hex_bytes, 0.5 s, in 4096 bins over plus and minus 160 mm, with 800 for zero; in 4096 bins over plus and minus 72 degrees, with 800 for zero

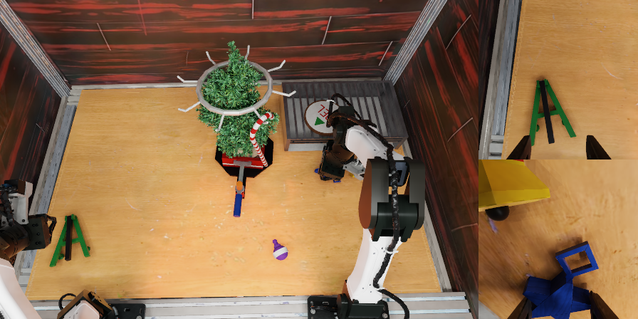R 252 903 422, -9 99 4, -30 1 -95, 49. L -463 717 210, -6 82 57, 100 0 9, 42. Camera 924, -1 89 46, 100 2 0

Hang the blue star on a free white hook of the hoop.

8298EE3E58548936CEEC38008008008008008008BC
